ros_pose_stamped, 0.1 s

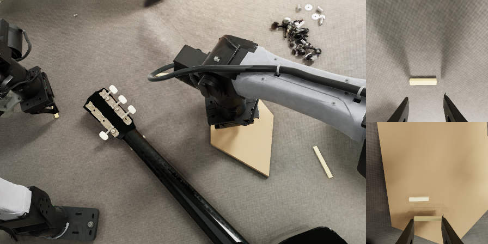R 235 4 43, -3 -4 -100, 17 -98 4, 33. L 284 462 35, -1 0 -100, 89 46 -1, 41. Camera 8 -6 706, 32 17 -93, 7 -98 -16
right_pose: {position: {x: 0.2353, y: 0.0041, z: 0.0425}, orientation: {x: 0.996, y: 0.085, z: -0.016, w: 0.020}}
right_gripper: {position: 0.0325}
left_pose: {position: {x: 0.2844, y: 0.4623, z: 0.0350}, orientation: {x: -0.518, y: -0.855, z: 0.004, w: 0.004}}
left_gripper: {position: 0.0415}

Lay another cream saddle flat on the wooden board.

right_pose: {position: {x: 0.2386, y: 0.0133, z: 0.0389}, orientation: {x: 0.996, y: 0.089, z: -0.006, w: 0.007}}
right_gripper: {position: 0.0263}
left_gripper: {position: 0.0425}
